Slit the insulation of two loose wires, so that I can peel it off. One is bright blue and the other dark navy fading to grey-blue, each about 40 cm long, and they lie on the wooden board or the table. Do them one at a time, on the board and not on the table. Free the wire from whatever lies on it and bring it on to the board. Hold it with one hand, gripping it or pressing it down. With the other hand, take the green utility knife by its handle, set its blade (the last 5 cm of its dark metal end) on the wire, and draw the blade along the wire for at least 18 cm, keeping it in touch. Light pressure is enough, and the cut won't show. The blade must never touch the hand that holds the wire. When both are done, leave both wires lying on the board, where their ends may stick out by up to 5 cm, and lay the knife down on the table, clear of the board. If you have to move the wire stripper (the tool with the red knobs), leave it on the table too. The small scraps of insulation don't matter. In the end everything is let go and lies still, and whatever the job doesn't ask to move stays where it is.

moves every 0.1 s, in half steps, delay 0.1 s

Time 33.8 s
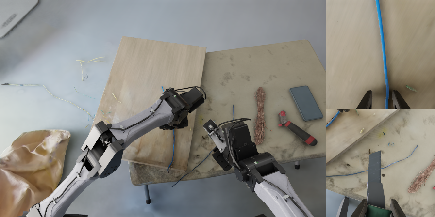C563 R550696316498586552576468557031 L508724348495597523599503511028

L507512504
L505512503
L504510501
L502512501
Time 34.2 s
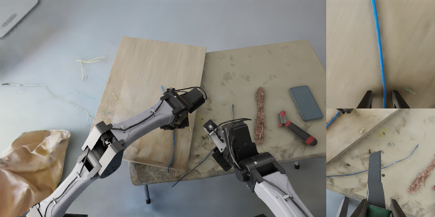C563 R550696316498586552576468557031 L509724349496597524599502510028

L502510499
L502510499
L502510499498500501473
L500510500498500501473
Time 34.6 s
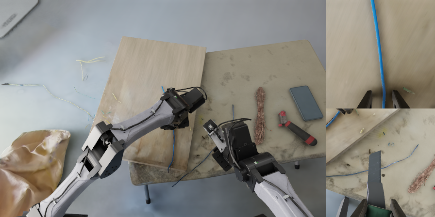C563 R550696316498586552576468557031 L509724349497597525599501510019

L495510497498500501490
L493510496
L490510494
L490510494495500503500
